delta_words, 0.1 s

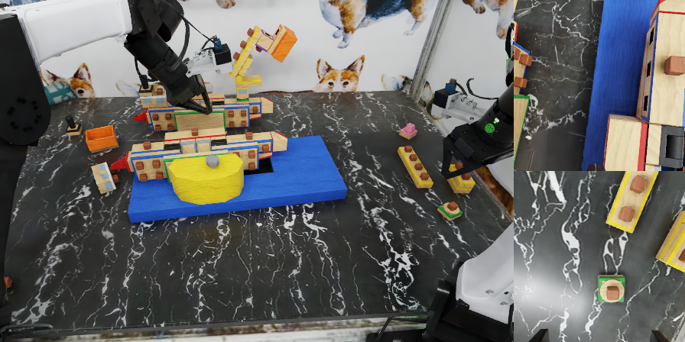R 363 382 437, -6 97 22, 92 -3 39, 59. L -104 361 600, 51 84 17, 26 4 -96, 0. Camera 505, 0 67 74, 100 0 0

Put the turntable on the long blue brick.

R right 12 down 20 near 5 tipnear 1 ccw 2 tipleft 1 open 1 L right 3 down 4 away 9 cw 1 tipright 1
